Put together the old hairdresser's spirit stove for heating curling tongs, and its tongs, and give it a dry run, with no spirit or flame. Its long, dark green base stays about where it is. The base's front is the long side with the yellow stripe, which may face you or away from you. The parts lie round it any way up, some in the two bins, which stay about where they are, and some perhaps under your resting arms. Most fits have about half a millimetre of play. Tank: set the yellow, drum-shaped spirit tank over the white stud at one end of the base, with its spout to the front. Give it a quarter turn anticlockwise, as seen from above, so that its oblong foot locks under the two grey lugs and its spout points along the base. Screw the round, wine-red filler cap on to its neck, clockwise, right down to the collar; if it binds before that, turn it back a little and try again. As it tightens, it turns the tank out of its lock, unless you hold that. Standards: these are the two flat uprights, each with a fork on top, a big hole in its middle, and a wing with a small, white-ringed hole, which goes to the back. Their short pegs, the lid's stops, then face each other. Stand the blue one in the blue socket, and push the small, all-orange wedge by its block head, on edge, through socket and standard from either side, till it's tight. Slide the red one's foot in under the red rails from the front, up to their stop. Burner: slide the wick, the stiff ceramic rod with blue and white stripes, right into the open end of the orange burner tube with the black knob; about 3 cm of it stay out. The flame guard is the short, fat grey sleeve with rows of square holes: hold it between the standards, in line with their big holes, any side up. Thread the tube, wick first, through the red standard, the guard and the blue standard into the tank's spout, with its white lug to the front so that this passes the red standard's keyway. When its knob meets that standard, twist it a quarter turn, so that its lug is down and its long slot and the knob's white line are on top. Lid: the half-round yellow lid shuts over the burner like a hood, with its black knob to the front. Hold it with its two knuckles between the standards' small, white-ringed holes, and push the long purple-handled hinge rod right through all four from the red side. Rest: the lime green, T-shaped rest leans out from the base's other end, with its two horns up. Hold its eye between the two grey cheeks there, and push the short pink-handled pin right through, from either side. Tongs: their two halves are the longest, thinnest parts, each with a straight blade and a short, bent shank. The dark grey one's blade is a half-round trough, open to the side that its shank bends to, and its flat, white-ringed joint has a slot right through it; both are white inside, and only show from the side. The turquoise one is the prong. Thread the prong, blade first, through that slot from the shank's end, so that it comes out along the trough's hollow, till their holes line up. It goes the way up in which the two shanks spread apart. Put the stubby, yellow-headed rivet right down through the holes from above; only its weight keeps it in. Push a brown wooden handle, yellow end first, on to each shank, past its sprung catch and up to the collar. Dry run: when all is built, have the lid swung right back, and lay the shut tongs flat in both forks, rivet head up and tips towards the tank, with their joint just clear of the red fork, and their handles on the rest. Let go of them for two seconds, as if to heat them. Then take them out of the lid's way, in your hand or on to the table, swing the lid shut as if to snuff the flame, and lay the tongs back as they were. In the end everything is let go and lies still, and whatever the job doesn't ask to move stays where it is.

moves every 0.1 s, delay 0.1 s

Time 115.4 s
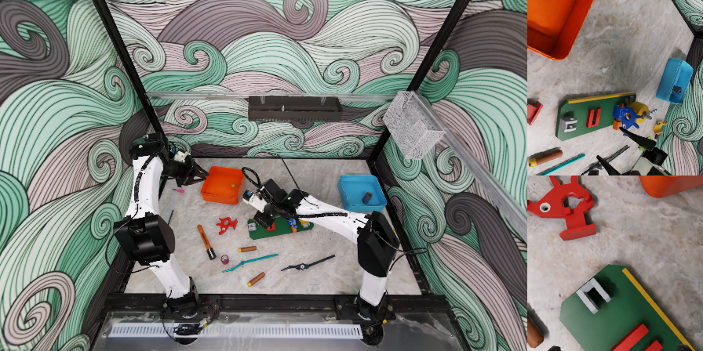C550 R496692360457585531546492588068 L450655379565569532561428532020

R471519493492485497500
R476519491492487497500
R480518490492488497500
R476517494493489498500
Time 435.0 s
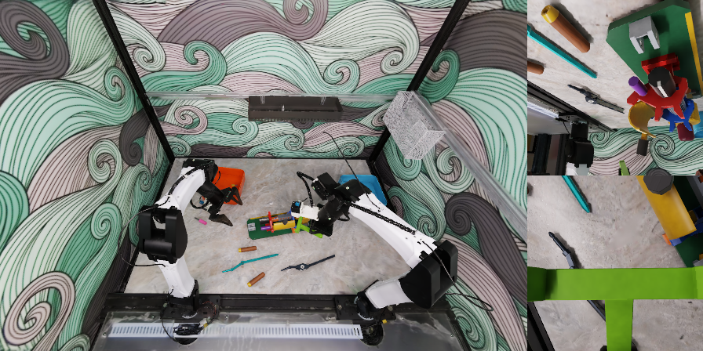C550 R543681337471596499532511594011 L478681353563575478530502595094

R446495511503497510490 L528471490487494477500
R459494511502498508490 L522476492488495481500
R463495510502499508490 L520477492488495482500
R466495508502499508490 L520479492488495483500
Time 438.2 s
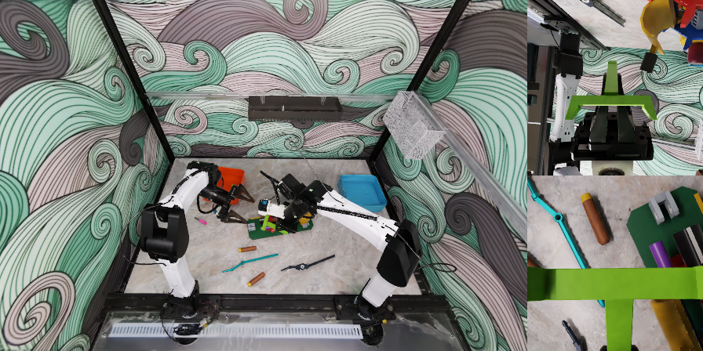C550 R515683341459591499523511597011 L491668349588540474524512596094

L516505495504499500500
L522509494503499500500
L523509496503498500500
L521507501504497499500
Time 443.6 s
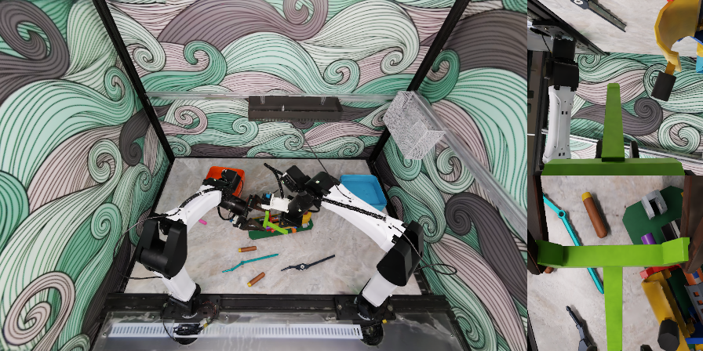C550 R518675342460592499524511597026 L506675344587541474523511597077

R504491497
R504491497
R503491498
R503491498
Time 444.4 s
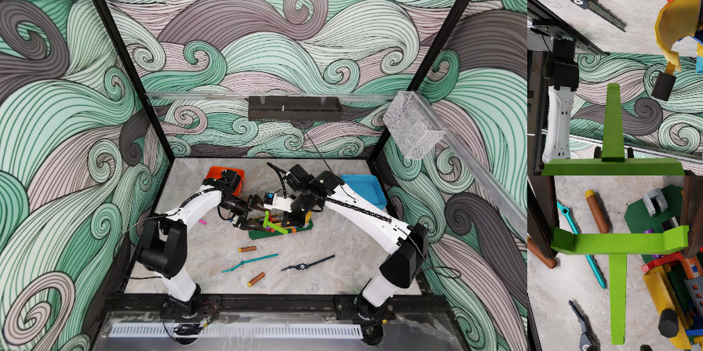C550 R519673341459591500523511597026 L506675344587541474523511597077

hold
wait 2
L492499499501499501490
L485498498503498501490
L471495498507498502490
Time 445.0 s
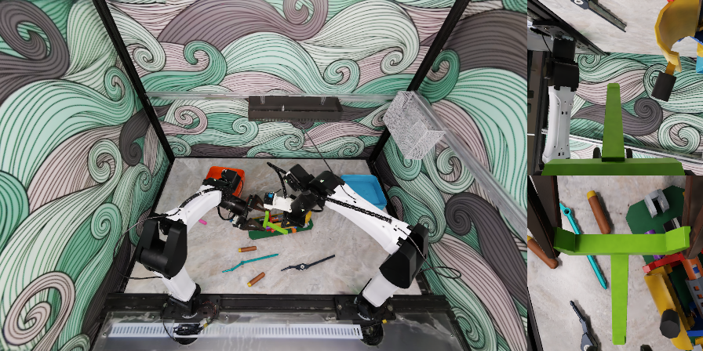C550 R519673341459591499523511597026 L506675344587541474523512597077

L460492498510497502490
L460492497511498503490
R494502501500501501512 L459493498513499504490
R489503502501502501512 L458493498514500506490
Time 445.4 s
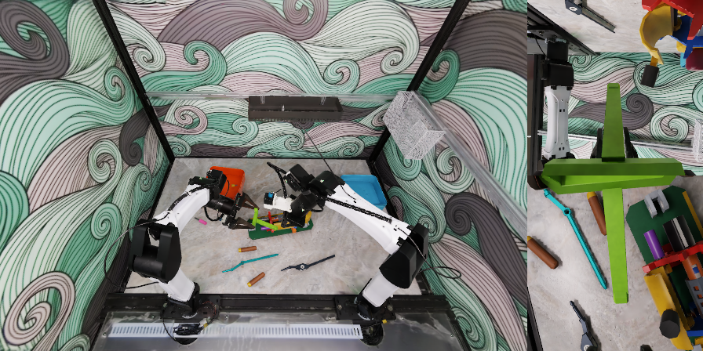C550 R519673341459591499523511597029 L495673345589542482517504598077

R484505503501502502507 L455492501516499506490
R473509507502504504500 L454489505518499507490
R463514510503505506500 L455488506519500507490
R458519512504506506500 L458488507519500507490
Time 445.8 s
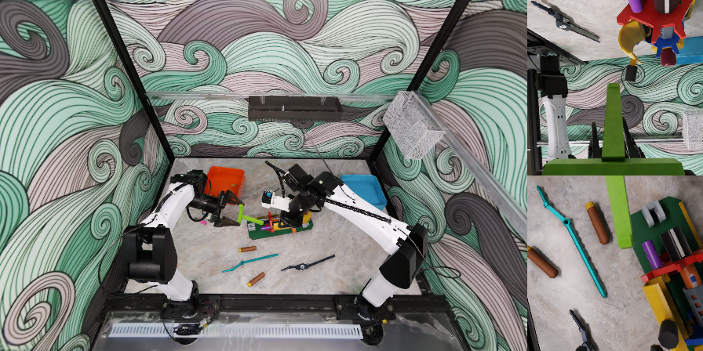C550 R515672341456590502524510597038 L481670348589546493512491599077

R455524514504507506500 L460489508518500508490
R455528516504508506500 L462490510517500508490
R454530518505509506500 L463490512517500508490
R467524516504508504500 L474494507512501507490
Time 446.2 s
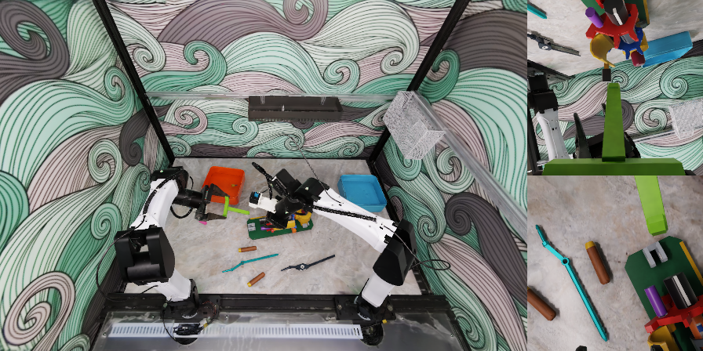C550 R503676344449586506526509596038 L469665353587549507508473596077

R466523516505508505500 L476497510511501506490
R463523516506508505500 L476497514511501506490
R457528516506509506500 L469494521514499507490
R467526513504507504500 L476497516511500506490
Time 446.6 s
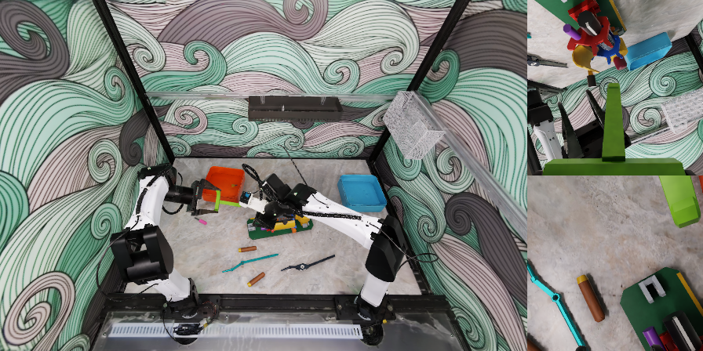C550 R493681347445583512530507595038 L462662357585550515507461592077

R467526514505508505500 L479497517511500506490
R465524516506508506500 L480496520512499506490
R458527517507509507500 L476493528514498507490
R466524512505507505500 L481495522512498506490
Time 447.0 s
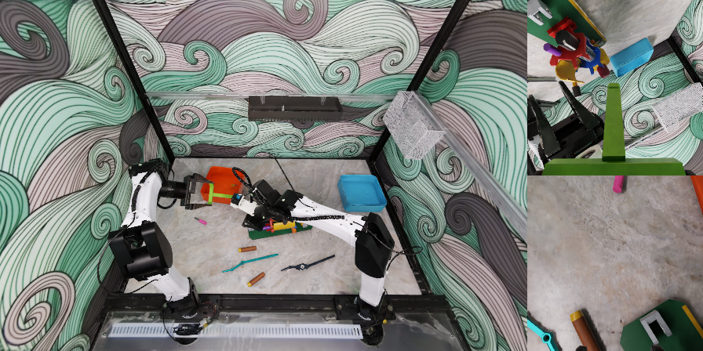C550 R483686350441579517534505594038 L456659363583550523505451587077

R466523514505508506500 L485495525512499506490
R463518517507508508500 L488496528513499506490
R456520519508509509500 L488493536515498506490
R463515514507507508500 L490495529512498505490
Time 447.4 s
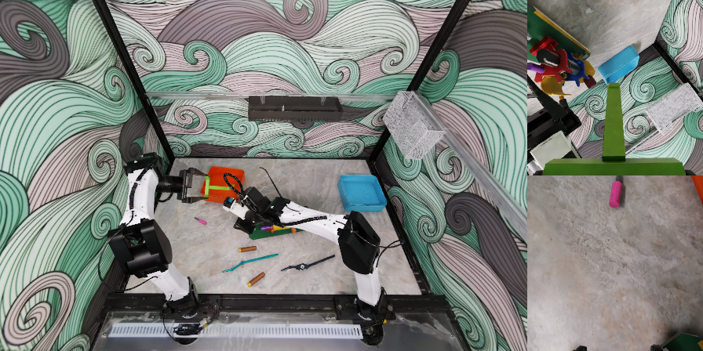C550 R474694352440577521538504592038 L452657369581550530506442581077

R462513514507507509500 L493496524509498504490
R460510517508508510500 L495497521507498503490
R454513520509509511500 L496496522507498503490
R464513515507508509500 L496497519507499503490
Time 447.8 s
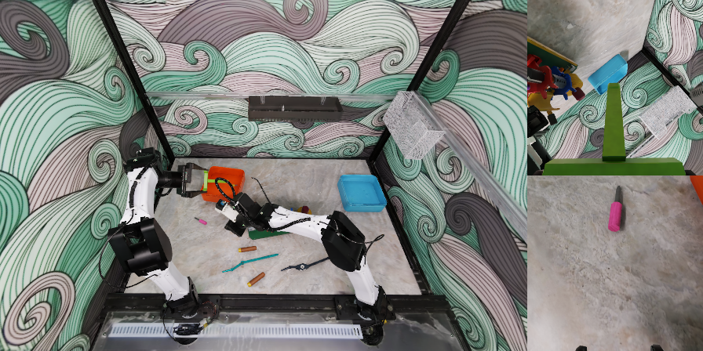C550 R464700354437573526541503591038 L451656375579549536505436577077

R468514512506507508500 L498498514505500503490
R471509512506507508500 L498498510504500502490
R469507514507507509500 L499499509504500502490
R472508511506507508500 L499499508504500502490
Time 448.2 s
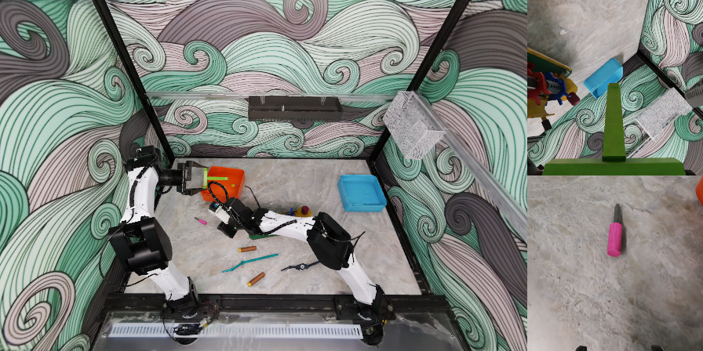C550 R456706357435569531544502590038 L450655377579549538504435576077

R477509509505506507500 L499499507503501502490
R481506508505506506500 L499499506502501502490
R483504508505506506500 L499500504
R484503508505505506500
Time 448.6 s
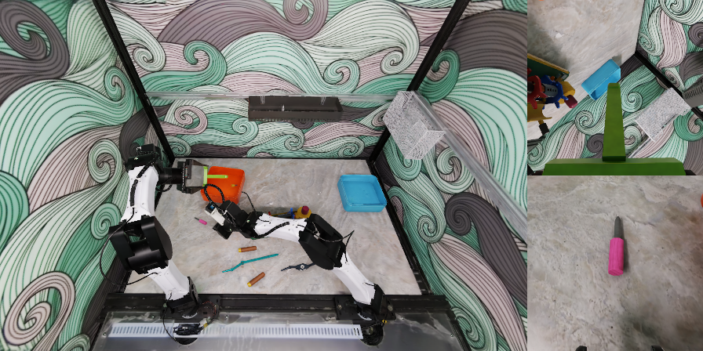C550 R452709358433567534546501589038 L450655379578548539504433574077

R484504507504505506500
R484505506504505505500
R484506506504505505500
R486504505504504504500
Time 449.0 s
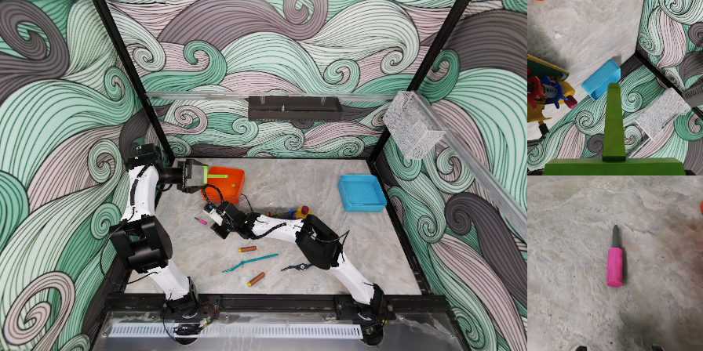C550 R449710359433565536548501588038 L450655379579548539505433574077

R489503504504504504500
R491501504503504504500
R492501504503504504500
R492501503503503504500
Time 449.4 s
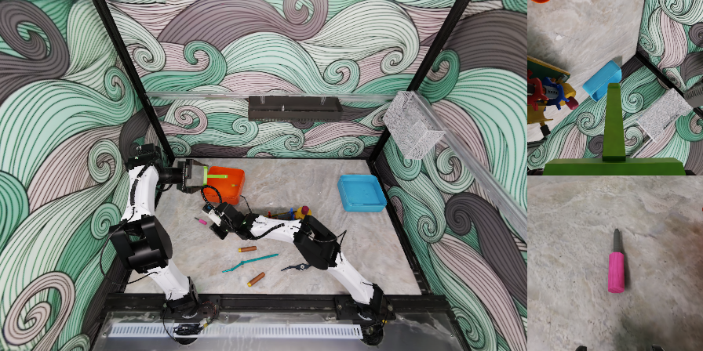C550 R448711360433564536548501588038 L450655379578549539506433574077

R492501504503503504500
R493501503503503503500
R495500502502502502500
R498498502
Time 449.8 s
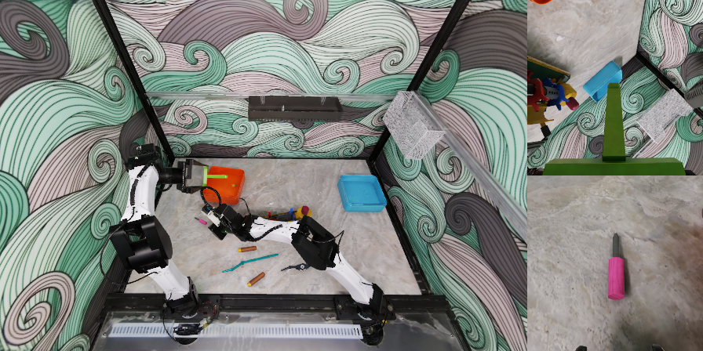C550 R446712360432562539550500587038 L450655379578549539506433574077

R499496502
R500497502
hold
hold
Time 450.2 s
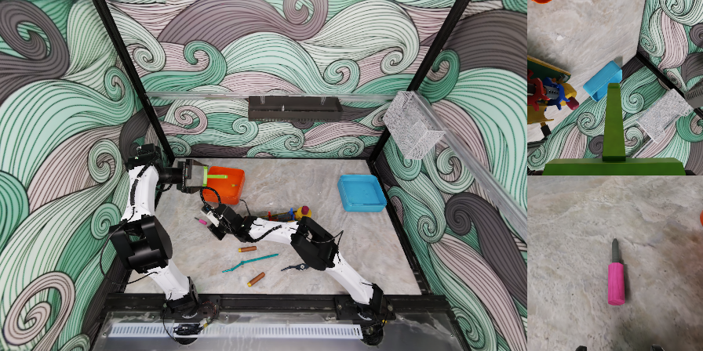C550 R446711360432561540551500586038 L450655379578549539506433574077

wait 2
R502502499500499499500
R503503498500498497500
R498507500501498497500
R493511502
R486517506
R486525507500499496500
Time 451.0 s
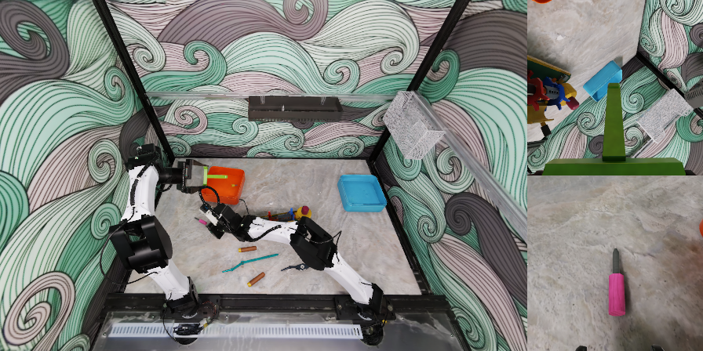C550 R443710362430559541550500586038 L450655379578549539506433574077

R490527506500499495500
R495526504499499495500
R496521504499499495500
R496516504500499496500
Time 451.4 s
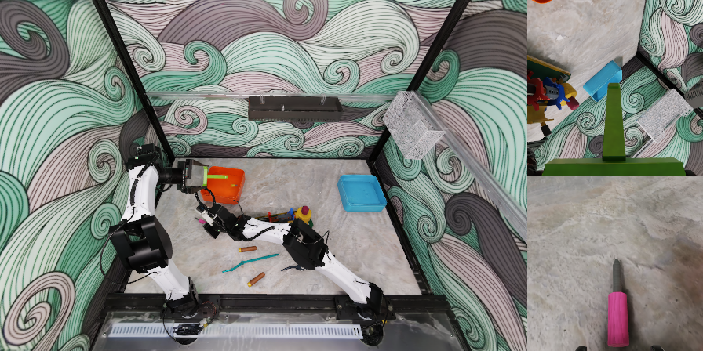C550 R438716364431559541550499586038 L450655379578549539506433574077

R496514502500499496500
R498516501500499495500
R499516501499499495500
R501516501499499495500
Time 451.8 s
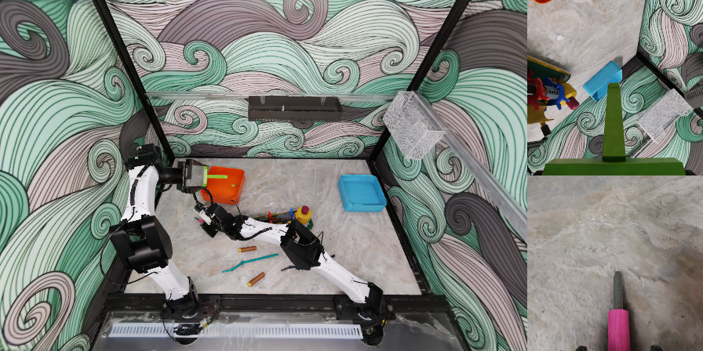C550 R435717366430558541550499586038 L450655379578549539506433574077

R502516500499499495500
R502513499499500497500
R501509499
R502508499
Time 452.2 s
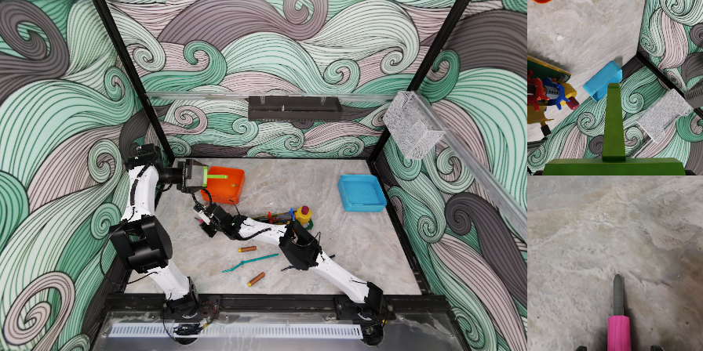C550 R434718366430559541550499586038 L450655379578549539506433574077

R503508499
R504510499
R504510499
R504510499
R504510498
R503510498
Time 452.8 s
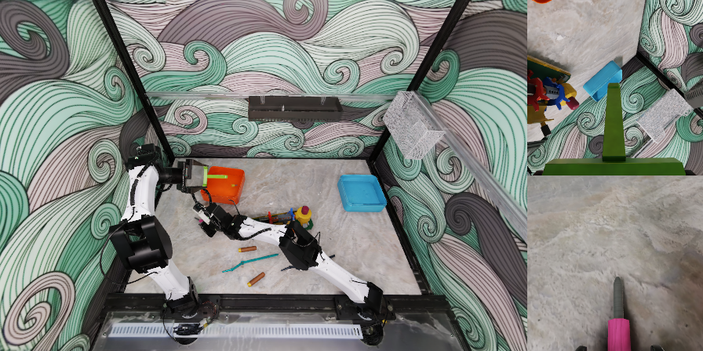C550 R434718367430559541550499586038 L450655379578549539506433574077

R503509499
R503507500
R502504500
hold
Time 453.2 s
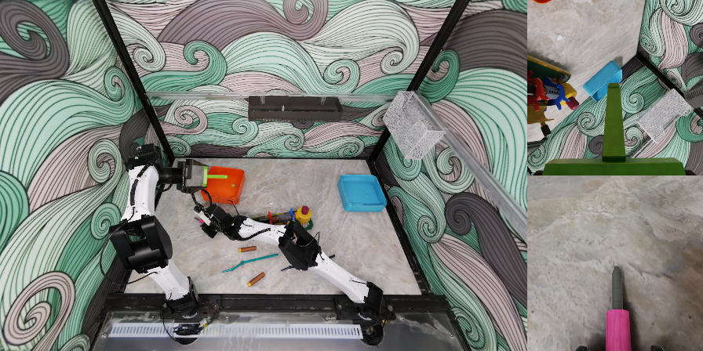C550 R435720366432561541551499586038 L450655379578549539506433574077

hold
hold
R500499500500500501462
R500499500500500501462
R500499500500500501484
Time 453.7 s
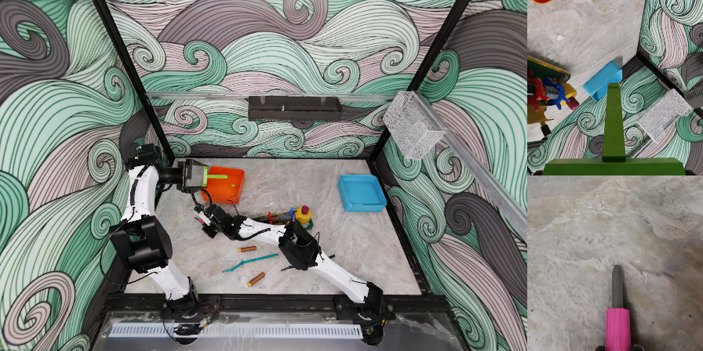C550 R435720366432561541550499586015 L450655379578549539506433574077

R500499499500500501488
R500499499500500501488
R500499499500500501488
hold
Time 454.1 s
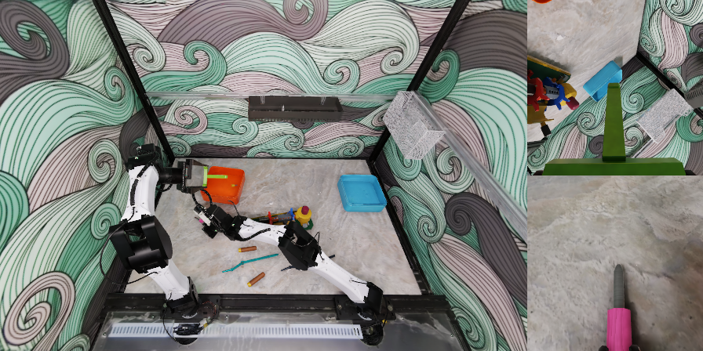C550 R435720366431560541550499586013 L450655379578549539506433574077

hold
hold
hold
hold
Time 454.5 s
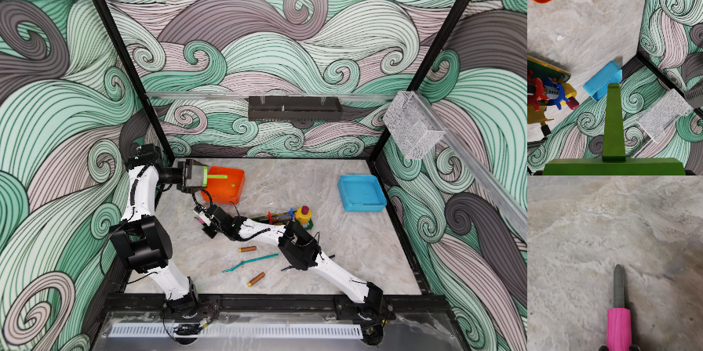C550 R435720366431559541551499586013 L450655379578549539506433574077

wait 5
R501495499
R501491499
R508480498499501499490
R513468498
R521460496499503501490
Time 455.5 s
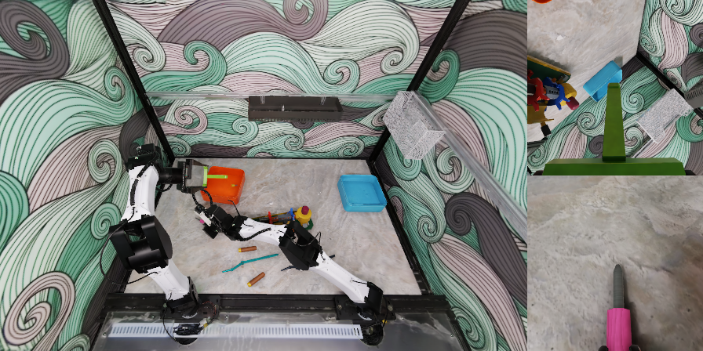C550 R437720365433562540551499586013 L450655379578549539506433574077

R523452495500504503490
R523447497501505505490
R523446499502507507490 L502502498499499500490
R525449499502508507490 L504505497497499500490
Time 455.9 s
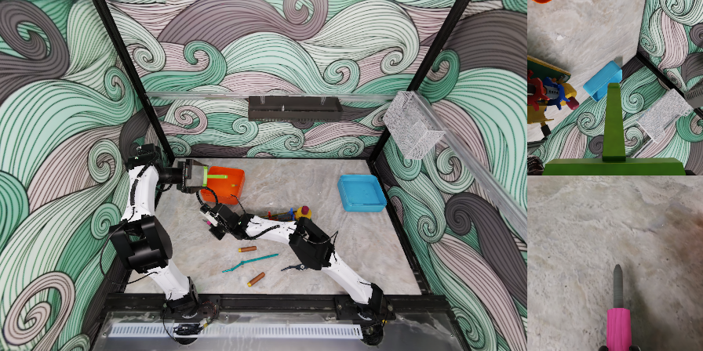C550 R447713360437568538552500585013 L450655379578549539506433574077

R528454499502509506490 L506507495496498500490
R528456498502510506490 L509512491493497500490
R528457497502511505490 L512516488490496500490
R529459495502512505490 L513519487489495500490
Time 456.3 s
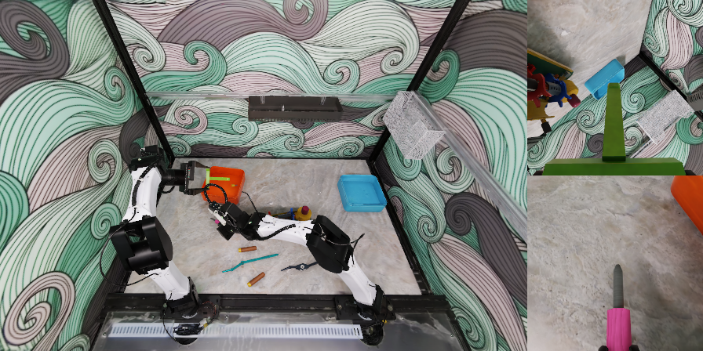C550 R458703356441569542558500582013 L452657377579550537504437578077

R530462493502513505490 L514521486487494500490
R532466492502514504490 L514523486486493500490
R531468491502514504490 L515524486485493500490
R517474495502510504490 L509517491490494500490
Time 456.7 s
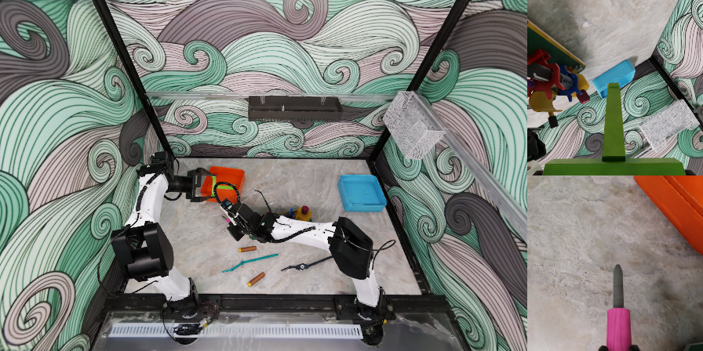C550 R471695353446570547567500575013 L458663372578554532501448586077

R519477495503511504490 L508518492490494500490
R523480493503513504490 L509519491489493500490
R533482488502515502490 L514524486486493500490
R534479486504517504490 L516525485484493500490
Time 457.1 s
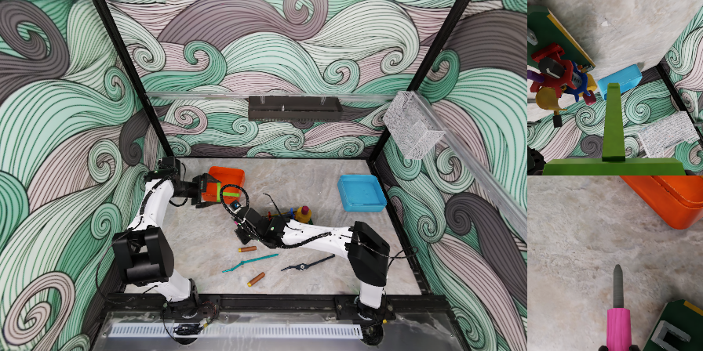C550 R480692348452571552573500568013 L463669369578556529496459591077

R533480487505519505490 L515525485484492500490
R533485488505520505490 L514525487484492500490
R533495488506522504490 L515527485483492499490
R533501488508523505490 L517527485483491499490
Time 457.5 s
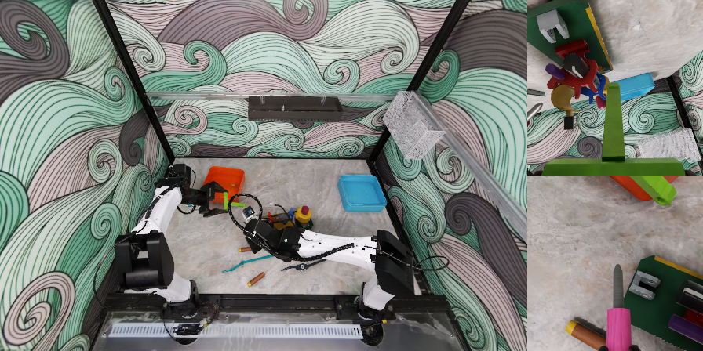C550 R492689340460570559582498557013 L469676363577559522492474596077

R527503491509522505490 L514525486484492500490
R520510494510522507490 L513523488486492500490
R513516497512522508490 L511523490487492500490
R508516499512520509490 L509522491488493500490
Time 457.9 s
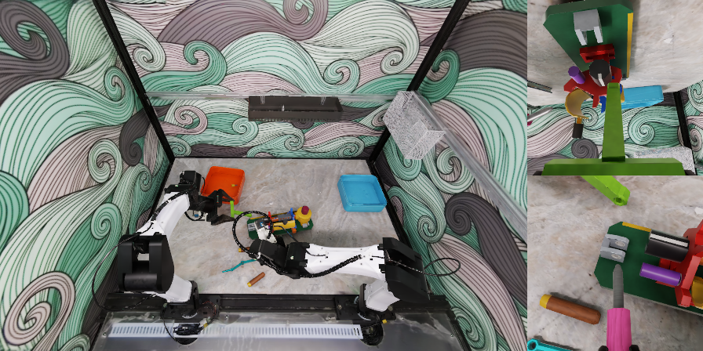C550 R502694334472567568590495543013 L475683358577561516487490599077

R496522502512518509490 L506519494491494500490
R487528505512517510490 L502516498494495501490
R483533506512515509490 L501516498496496501490
R487521506510511508490 L500513497497497501490
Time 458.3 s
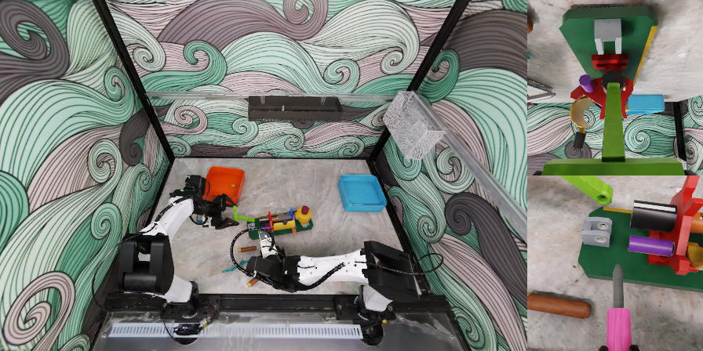C550 R503704331480562576595495530013 L477687356577562514483498599077

R485514509509509508490 L499512498497497501490
R483509511509508508490 L498510498498498502490
R482513510508507507490 L498509498498498502490
R481513509507506506490 L498510497498498502490
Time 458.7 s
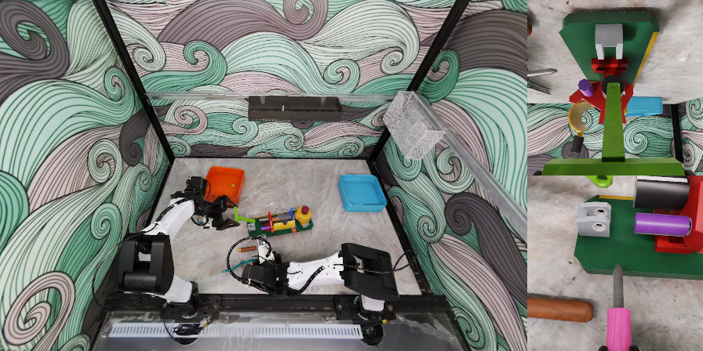C550 R502711332483558580597496524013 L478689356577562515482499598077

R481504507507504507490 L498510497498498501490
R482498510507504507490 L498509497
R484497512507503506490 L498508497
R485498514506504504490 L498507497
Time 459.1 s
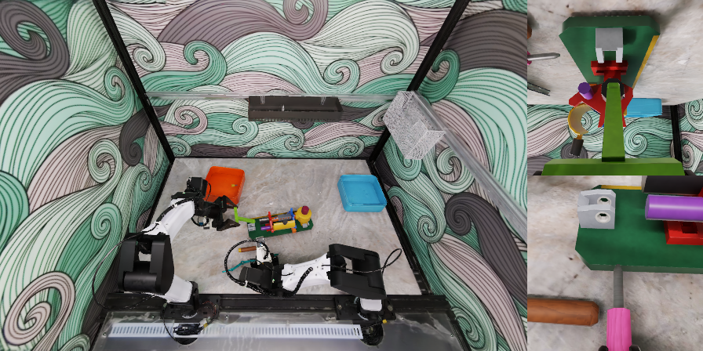C550 R500715332483557581598497522013 L478690356577562515481499598077

R486499515506503503490 L498506497
R487498514506503503490 L498503499
R490498516506503502490
R491498517506503502490
